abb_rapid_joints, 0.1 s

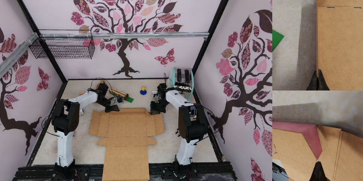R joints 10 106 77 -57 -25 11, 339 -179 81, 1 42 -91, -2 -91 -42, 0. L joints -18 124 90 -42 39 67, 394 60 49, -1 -65 -76, -100 1 1, 3. Camera -143 -54 879, 65 -2 -76, -3 -100 0
T_ROB_R: MoveAbsJ [10.0,106.0,77.3,-57.2,-24.7,11.1], vmax, fine, tool0;
T_ROB_R: g_MoveTo 0.0;
T_ROB_L: MoveAbsJ [-17.9,123.6,89.8,-42.4,38.9,67.4], vmax, fine, tool0;
T_ROB_L: g_MoveTo 2.5;

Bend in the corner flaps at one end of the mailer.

T_ROB_R: MoveAbsJ [7.9,94.8,69.2,-56.7,-25.5,0.1], vmax, fine, tool0;
T_ROB_L: g_MoveTo 0.0;
